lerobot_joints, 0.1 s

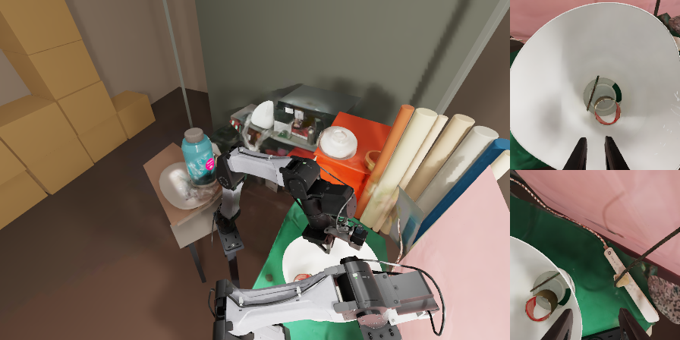R joints -18 64 85 -83 0 -1, 218 -296 281, 43 -13 -89, -29 -96 0, 45. L joints -57 99 114 -78 1 0, 217 -103 281, 25 -37 -89, -84 -55 0, 19. Camera -91 -337 888, 26 68 -69, 93 -36 0
{"right_j1.pos": -18.4, "right_j2.pos": 64.3, "right_j3.pos": 84.8, "right_j4.pos": -83.0, "right_j5.pos": -0.1, "right_j6.pos": -0.7, "right_grip.pos": 48, "left_j1.pos": -56.8, "left_j2.pos": 99.3, "left_j3.pos": 114.3, "left_j4.pos": -77.6, "left_j5.pos": 0.6, "left_j6.pos": -0.4, "left_grip.pos": 21}

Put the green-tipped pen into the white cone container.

{"right_j1.pos": -18.4, "right_j2.pos": 64.3, "right_j3.pos": 84.8, "right_j4.pos": -83.0, "right_j5.pos": -0.1, "right_j6.pos": -0.7, "right_grip.pos": 49, "left_j1.pos": -56.8, "left_j2.pos": 97.7, "left_j3.pos": 116.3, "left_j4.pos": -80.7, "left_j5.pos": 0.5, "left_j6.pos": -0.3, "left_grip.pos": 22}
